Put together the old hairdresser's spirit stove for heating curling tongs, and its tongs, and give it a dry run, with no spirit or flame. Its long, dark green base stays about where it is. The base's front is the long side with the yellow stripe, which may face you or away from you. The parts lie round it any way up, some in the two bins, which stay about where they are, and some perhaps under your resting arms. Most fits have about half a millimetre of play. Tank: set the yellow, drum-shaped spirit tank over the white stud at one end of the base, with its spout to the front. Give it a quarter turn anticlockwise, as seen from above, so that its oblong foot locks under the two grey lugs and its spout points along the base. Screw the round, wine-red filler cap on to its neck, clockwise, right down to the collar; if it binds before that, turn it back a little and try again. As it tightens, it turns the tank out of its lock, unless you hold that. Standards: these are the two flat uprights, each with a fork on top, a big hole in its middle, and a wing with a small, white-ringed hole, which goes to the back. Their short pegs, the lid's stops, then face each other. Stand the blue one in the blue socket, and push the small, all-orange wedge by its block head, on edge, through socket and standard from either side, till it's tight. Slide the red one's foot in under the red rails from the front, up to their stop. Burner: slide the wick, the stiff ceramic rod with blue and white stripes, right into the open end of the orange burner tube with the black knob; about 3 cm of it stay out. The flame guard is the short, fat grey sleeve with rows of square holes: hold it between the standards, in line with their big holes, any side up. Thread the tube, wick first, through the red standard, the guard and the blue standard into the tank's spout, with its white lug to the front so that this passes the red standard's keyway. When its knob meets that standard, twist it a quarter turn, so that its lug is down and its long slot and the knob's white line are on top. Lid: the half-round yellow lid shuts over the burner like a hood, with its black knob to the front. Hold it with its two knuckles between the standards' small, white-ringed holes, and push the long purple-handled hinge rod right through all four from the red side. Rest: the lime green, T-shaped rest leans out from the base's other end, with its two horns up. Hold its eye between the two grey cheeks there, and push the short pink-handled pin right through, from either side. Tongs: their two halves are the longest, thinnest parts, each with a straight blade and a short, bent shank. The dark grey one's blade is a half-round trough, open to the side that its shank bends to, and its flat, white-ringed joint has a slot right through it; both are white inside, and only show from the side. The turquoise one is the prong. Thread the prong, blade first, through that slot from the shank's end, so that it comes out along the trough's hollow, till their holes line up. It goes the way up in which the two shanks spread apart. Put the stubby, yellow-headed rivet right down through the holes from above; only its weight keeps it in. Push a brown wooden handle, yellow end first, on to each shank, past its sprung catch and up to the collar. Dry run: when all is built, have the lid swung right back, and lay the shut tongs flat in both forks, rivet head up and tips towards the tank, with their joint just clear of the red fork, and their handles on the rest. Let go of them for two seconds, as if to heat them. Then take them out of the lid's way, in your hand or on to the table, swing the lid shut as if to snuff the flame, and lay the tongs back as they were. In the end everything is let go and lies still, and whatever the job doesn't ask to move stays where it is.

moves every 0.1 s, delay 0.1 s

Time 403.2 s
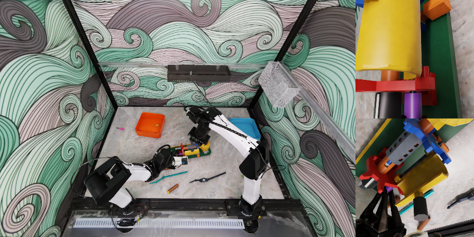C550 R526679353483598497583513446028 L505708353556553564514570430014

hold
hold
hold
L500500500500500500514
L500500500500500500511
